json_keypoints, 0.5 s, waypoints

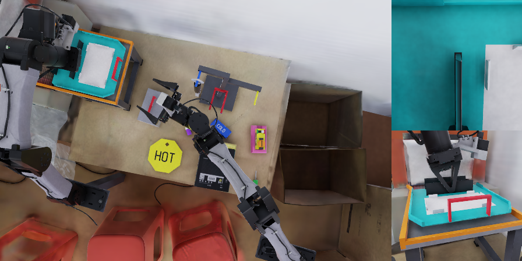R 403 211 210, 24 96 11, 97 -24 0, 92. L 449 464 203, 26 1 -97, 4 -100 0, 3. Camera 290 26 1010, 6 2 -100, 28 -96 0
{"right": {"points": [373.9, 95.7, 196.1, 348.8, 225.0, 209.8, 457.4, 197.6, 209.8]}, "left": {"points": [418.1, 462.1, 319.2, 449.3, 452.3, 203.2, 448.5, 475.2, 203.3]}}

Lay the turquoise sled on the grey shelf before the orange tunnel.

{"right": {"points": [373.7, 95.6, 195.6, 348.7, 224.9, 209.4, 457.3, 197.4, 209.4]}, "left": {"points": [423.1, 463.6, 311.5, 453.1, 454.8, 195.2, 452.4, 474.8, 195.3]}}
